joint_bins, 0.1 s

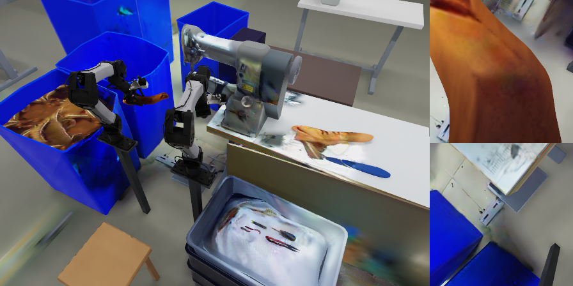R joints 14 64 64 -66 -1 69, 237 -161 184, 37 13 -92, -74 -55 -38, 79. L joints 19 66 47 -63 38 79, 212 201 125, 30 -54 -79, -88 -47 -1, 63. Camera -596 -645 1021, 59 30 -75, 45 -89 0

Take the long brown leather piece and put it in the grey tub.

132 135 133 124 128 131 221 114 130 128 131 128 121 66
